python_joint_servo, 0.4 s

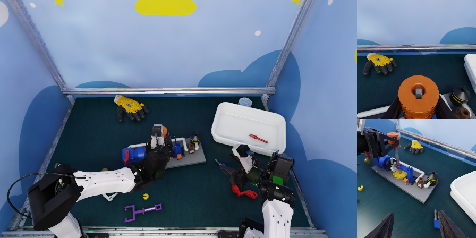R joints -22 43 33 -37 -58 -42, 230 -246 198, 66 65 -38, 70 -71 0, 59. L joints -56 98 54 27 -52 -15, 356 6 195, 98 -6 -17, -6 -100 1, 44. Camera -125 -58 883, 64 -1 -77, -1 -100 0
right.servo_j([-0.386, 0.744, 0.582, -0.648, -1.018, -0.738])
right.gripper.move(0.059)
left.servo_j([-0.986, 1.717, 0.938, 0.472, -0.904, -0.262])
left.gripper.move(0.044)

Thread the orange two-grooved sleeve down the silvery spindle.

right.gripper.move(0.060)
left.servo_j([-0.981, 1.700, 0.914, 0.487, -0.886, -0.247])
left.gripper.move(0.000)
